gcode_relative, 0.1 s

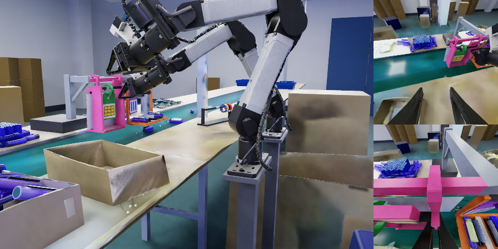R 499 68 156, 89 -1 -45, -2 -100 -2, 8. L 340 313 248, 86 -19 -47, -21 -98 0, 51. Camera -165 1025 258, 39 -90 -18, -92 -39 0

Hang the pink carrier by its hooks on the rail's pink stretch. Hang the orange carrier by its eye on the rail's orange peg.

T1 G91 G1 X0.0 Y-0.7 Z-0.2 A0.0 B0.0 C0.0 S26.5
T2 G91 G1 X0.0 Y0.0 Z0.0 A0.0 B0.0 C0.0 S51.8
